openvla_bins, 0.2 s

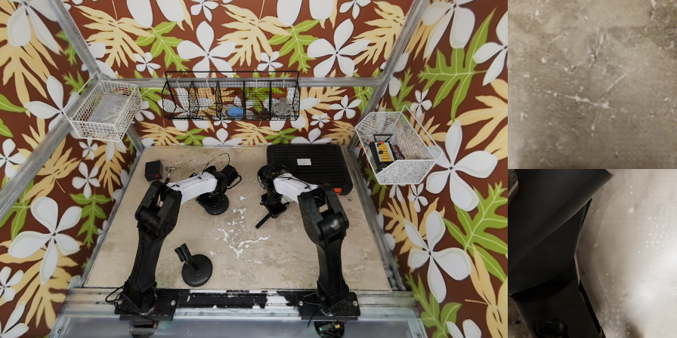R 79 188 958, -2 62 79, 49 69 -53, 46. L -210 126 1003, -42 30 86, 54 -68 49, 79. Camera 889, -2 -62 -79

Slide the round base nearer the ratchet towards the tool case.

128 129 128 128 128 128 129 125 119 120 127 130 128 225
